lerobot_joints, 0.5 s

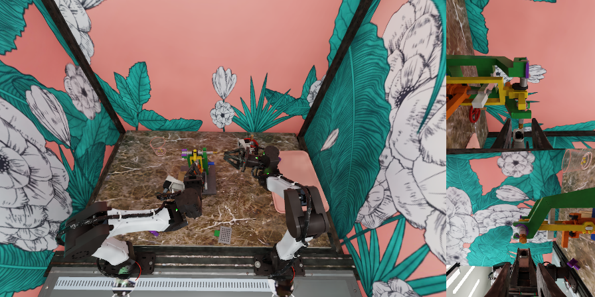R joints 10 97 50 53 -69 98, 365 -83 258, 19 98 5, -2 5 -100, 29. L joints -64 88 45 46 -70 -87, 301 48 261, 100 10 1, -1 0 100, 23. Camera -122 -60 910, 63 -1 -78, 1 -100 2
{"right_j1.pos": 10.2, "right_j2.pos": 96.7, "right_j3.pos": 50.4, "right_j4.pos": 52.8, "right_j5.pos": -69.0, "right_j6.pos": 97.8, "right_grip.pos": 31, "left_j1.pos": -64.3, "left_j2.pos": 87.7, "left_j3.pos": 44.5, "left_j4.pos": 46.0, "left_j5.pos": -69.7, "left_j6.pos": -87.3, "left_grip.pos": 25}

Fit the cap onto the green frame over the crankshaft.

{"right_j1.pos": 12.1, "right_j2.pos": 94.0, "right_j3.pos": 49.5, "right_j4.pos": 47.8, "right_j5.pos": -65.9, "right_j6.pos": 94.5, "right_grip.pos": 40, "left_j1.pos": -58.7, "left_j2.pos": 71.5, "left_j3.pos": 37.5, "left_j4.pos": 24.3, "left_j5.pos": -56.2, "left_j6.pos": -83.8, "left_grip.pos": 26}
